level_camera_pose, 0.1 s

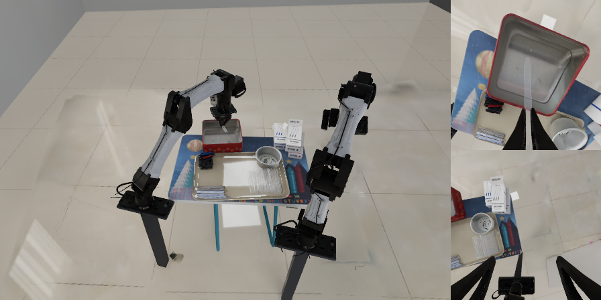R 398 641 796, 14 87 46, 97 -2 -26, 95. L -15 819 1059, -7 99 13, 91 1 42, 9. Camera 953, 0 68 73, 100 0 0
R600660449514587546597498474095 L496705515493599513591501542009

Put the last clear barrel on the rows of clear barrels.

L501700506496599513593499538000
